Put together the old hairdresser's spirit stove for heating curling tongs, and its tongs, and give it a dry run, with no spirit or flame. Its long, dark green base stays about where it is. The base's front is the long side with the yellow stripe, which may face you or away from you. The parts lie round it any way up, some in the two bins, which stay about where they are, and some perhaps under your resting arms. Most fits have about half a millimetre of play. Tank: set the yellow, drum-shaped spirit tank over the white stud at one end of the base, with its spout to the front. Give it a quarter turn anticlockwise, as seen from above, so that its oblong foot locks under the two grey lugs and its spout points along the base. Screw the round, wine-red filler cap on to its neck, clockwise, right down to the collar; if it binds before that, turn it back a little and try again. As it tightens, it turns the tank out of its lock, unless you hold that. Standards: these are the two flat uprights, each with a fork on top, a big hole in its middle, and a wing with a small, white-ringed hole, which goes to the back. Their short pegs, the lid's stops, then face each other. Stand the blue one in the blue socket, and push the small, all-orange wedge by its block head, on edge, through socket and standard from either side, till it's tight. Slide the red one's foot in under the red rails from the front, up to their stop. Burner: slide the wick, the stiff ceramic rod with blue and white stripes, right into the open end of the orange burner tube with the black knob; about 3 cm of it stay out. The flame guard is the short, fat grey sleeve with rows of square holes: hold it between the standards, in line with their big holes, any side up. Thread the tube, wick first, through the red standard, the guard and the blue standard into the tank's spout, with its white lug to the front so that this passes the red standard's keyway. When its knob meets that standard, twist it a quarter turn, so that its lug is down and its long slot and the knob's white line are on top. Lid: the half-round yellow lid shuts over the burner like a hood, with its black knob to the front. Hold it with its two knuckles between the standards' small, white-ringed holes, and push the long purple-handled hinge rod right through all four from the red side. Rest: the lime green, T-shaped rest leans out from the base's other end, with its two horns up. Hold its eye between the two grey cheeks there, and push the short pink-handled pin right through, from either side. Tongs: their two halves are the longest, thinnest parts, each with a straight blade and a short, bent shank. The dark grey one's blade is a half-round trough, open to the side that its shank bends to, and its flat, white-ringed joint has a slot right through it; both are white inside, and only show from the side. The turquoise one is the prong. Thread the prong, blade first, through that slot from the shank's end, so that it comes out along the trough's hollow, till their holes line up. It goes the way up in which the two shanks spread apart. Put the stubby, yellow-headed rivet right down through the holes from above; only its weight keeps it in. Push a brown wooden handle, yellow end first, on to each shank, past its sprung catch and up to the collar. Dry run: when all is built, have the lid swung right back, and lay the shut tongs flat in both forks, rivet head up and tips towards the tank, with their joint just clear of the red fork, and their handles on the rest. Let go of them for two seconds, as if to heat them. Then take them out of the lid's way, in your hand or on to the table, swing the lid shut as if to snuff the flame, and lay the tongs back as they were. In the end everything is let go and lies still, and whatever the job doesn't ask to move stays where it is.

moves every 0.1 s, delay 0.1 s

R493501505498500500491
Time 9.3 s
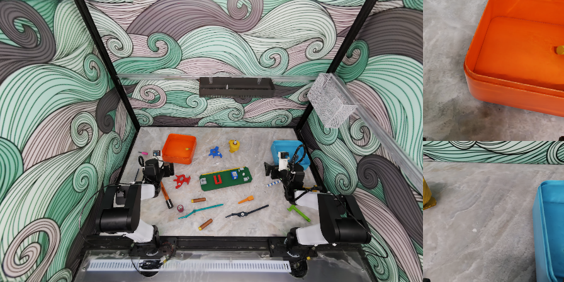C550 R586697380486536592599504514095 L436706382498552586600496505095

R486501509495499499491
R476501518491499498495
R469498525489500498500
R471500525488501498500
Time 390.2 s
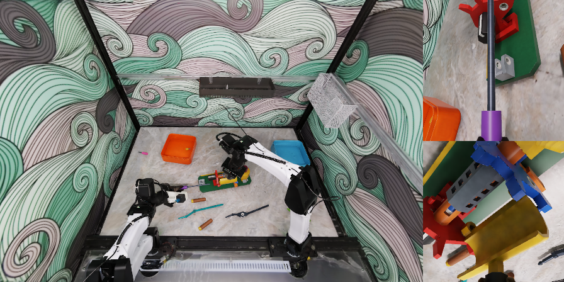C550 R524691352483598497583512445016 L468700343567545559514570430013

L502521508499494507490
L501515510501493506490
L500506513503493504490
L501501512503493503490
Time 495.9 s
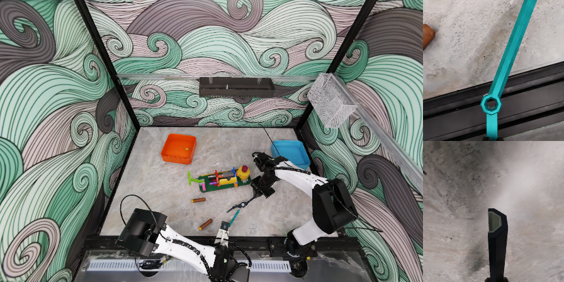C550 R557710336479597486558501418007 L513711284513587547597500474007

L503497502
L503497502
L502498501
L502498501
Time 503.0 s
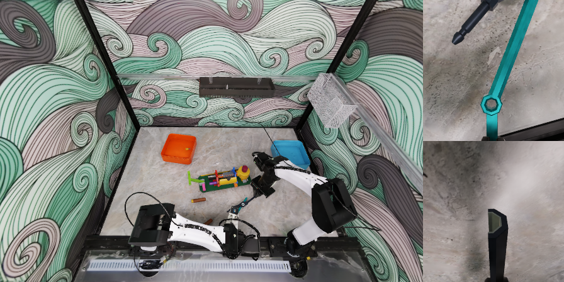C550 R558710337479597485557500418007 L523710299512587547597500474007

L509500504
L510500504
L511500505
L511500504
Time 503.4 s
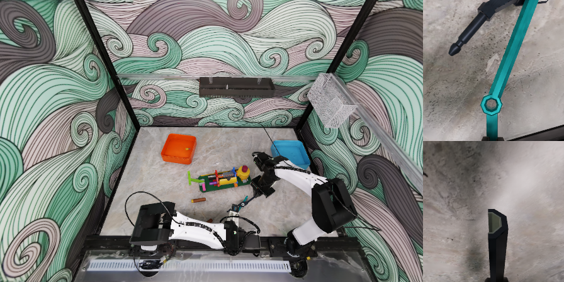C550 R558710337479597485557500418007 L524710300512588547597500474007

L511499505
L511499505
L510499505
L511499505
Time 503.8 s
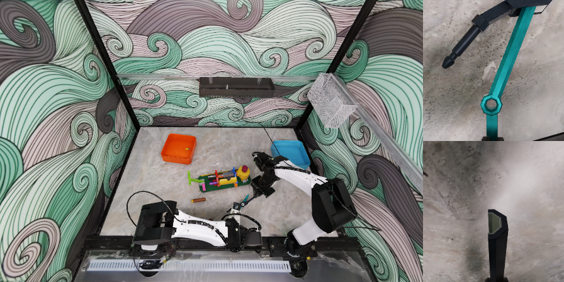C550 R558710337479597485557500418007 L526710302512588546597500474007

L511499505
L511499505
L511499506
L511499506
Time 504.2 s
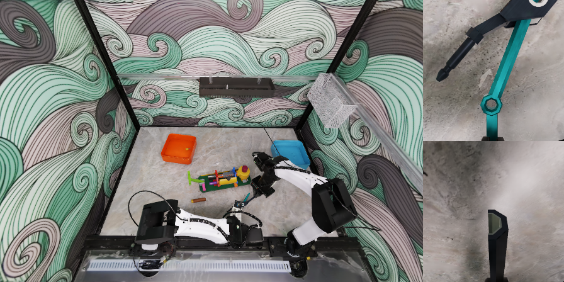C550 R557710337479597485557500418007 L527710304512588546597500474007

L511499505
L511499505
L511499506
L511499505
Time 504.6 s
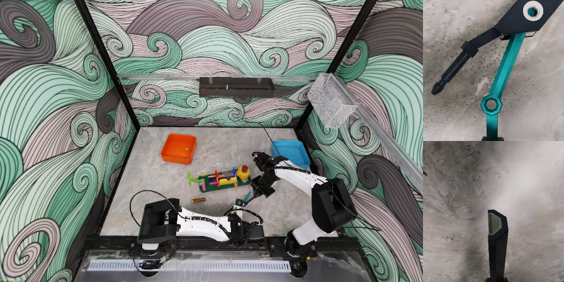C550 R558710337479597485557500418007 L528710306512588546597500474007

L511499505
L512499505
L511499505
L511498505
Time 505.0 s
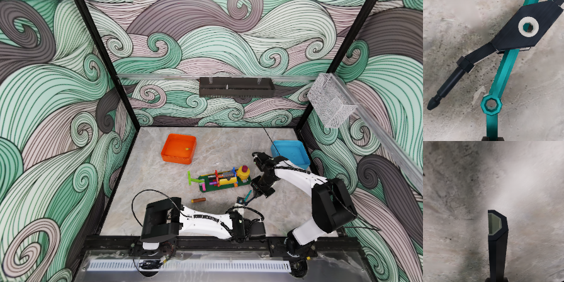C550 R558710336479597485557500418007 L530710308512588546597500474007

L511498505
L511498504
L511498505
L511498506
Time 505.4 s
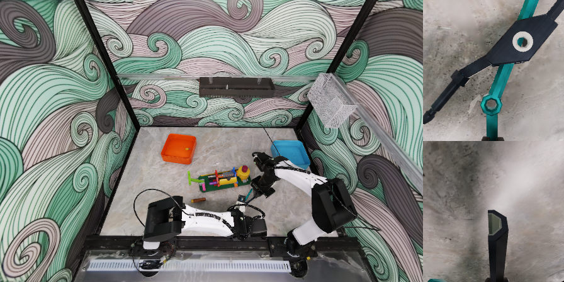C550 R558710336479597485557500418007 L532710310512588546597500474007

L511498505
L510498504
L508497503501501498500
L507498502
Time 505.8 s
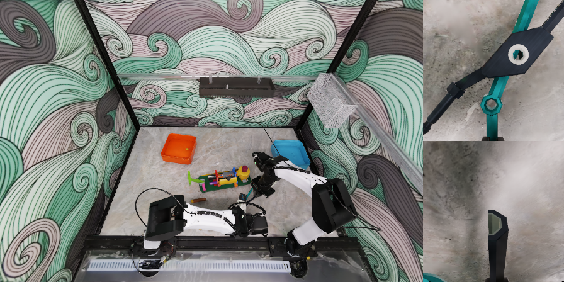C550 R558710336479597485557500418007 L533710312512588546597501474007

L507498501
L507498501
L506498501
L507498501
L506498501
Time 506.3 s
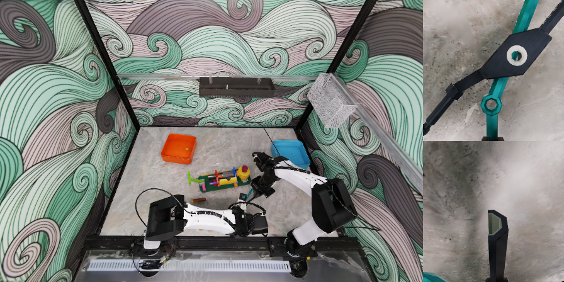C550 R558710336479597485557500418007 L533710312512588546596500474007

L505498501
L503498501
L502498501
L502498501
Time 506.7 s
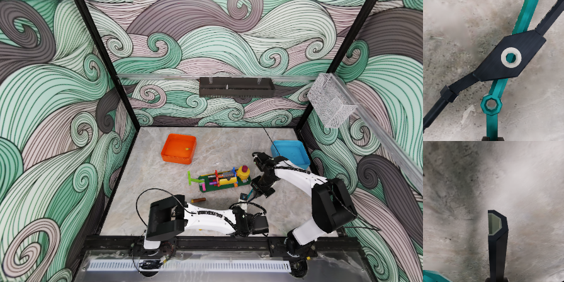C550 R558710336479597485557500418007 L534710312513588546596500473007

L502498501
L502498501
L501498501
L501498501
L501498501
L501498501
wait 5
L500498502502499500500
L499498503
L501498506503499500500
L502499508503499499500
L502499508503499500500
L504499509503500499500
L504500510503500500500
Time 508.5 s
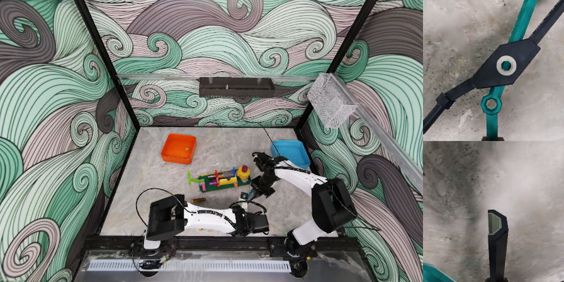C550 R558710336479596485557500418007 L535709313514587547596498474007

L504500508503500500500
L505501509503500500500
L505502509503500500500
L504502507
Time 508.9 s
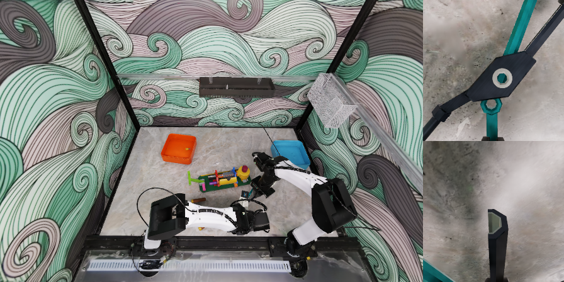C550 R557710336478596485557500418007 L536709315515587548596498474007

L504502508
L504502508503500500500
L503502507
L504502507
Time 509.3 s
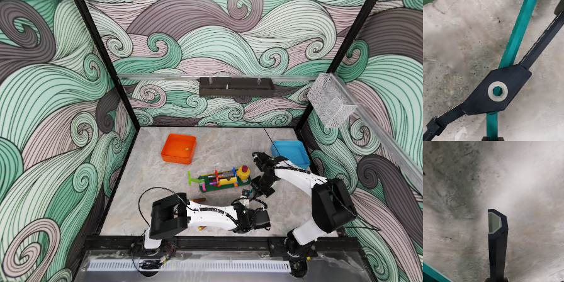C550 R557710336478596485557500418007 L537709317515586549596498474007

L505502508
L504502508
L503503504501500500500
L502504500499500499500
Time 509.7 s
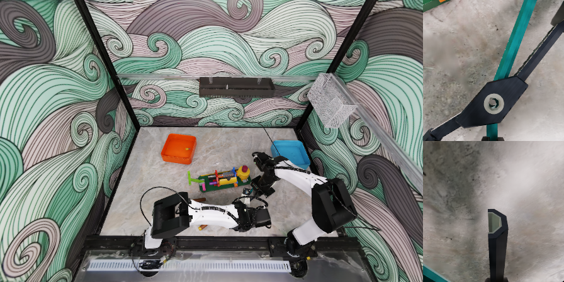C550 R558710336479596485557500418007 L538709319515585550596498474007

L501504499
L501504499
L501504499
L501504499
L501504499
L501504499
L501504498
L501504498
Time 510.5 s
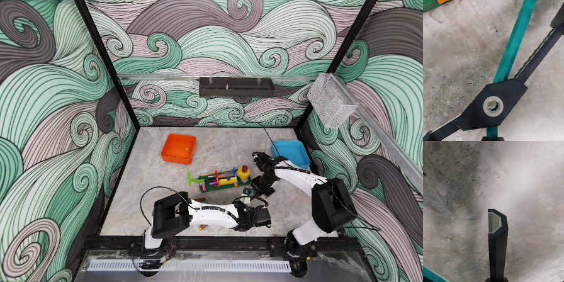C550 R558710336479597485557500418007 L539709319516585550596497474007

L500503498
L499503498
L499503498
L499502498
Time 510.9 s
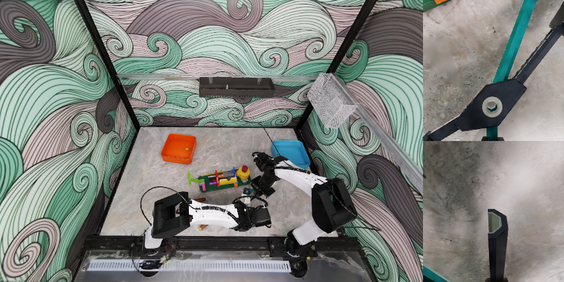C550 R558710337479597485558500418007 L539709319517585550596497474007

L498502498
L498502498
L498502498
L498502498
L498502498
L498502498
L498502499
L498502499
L498502499
L498502499
L498502499
L498502499
L498501499
L497502497499501502500
L495503496498501503500
L496503496497501504500
L496502496497501504500
L498501498498500503500
L500499500500500502500
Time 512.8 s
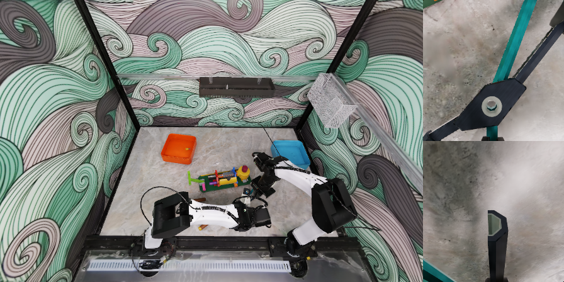C550 R558710336479597485557499418007 L539710318517586549596496473007

hold
hold
hold
hold
